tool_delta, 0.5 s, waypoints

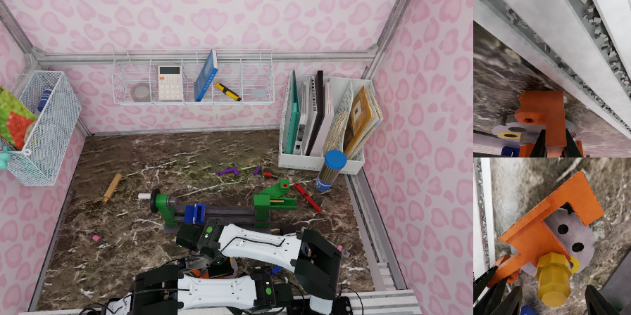R -55 889 221, 0 100 0, -22 0 97, 61. L -14 940 152, -30 92 24, -62 0 -79, 14. Camera 979, 0 82 57, 100 0 0

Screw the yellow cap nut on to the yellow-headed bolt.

R499500499500500439501 L500500500500500500486
